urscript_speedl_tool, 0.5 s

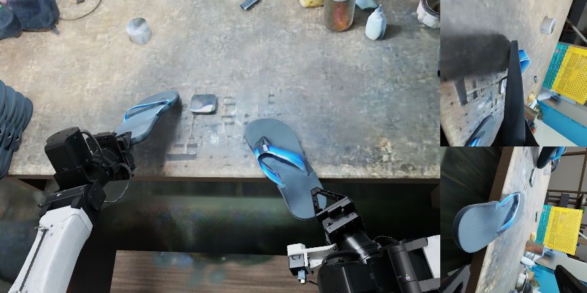R 48 755 193, -41 44 80, -22 -90 39, 94. L -346 701 355, 11 61 79, -9 -78 62, 12. Camera 1031, -18 90 41, 98 20 0

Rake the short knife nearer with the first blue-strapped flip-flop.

speedl(in_tool([-0.001, 0.004, 0.000, -0.02, -0.01, 0.00]), a=5) # right
rq_move(0) # right
speedl(in_tool([0.015, -0.065, 0.003, -0.02, -0.01, -0.05]), a=5) # left
rq_move(255) # left
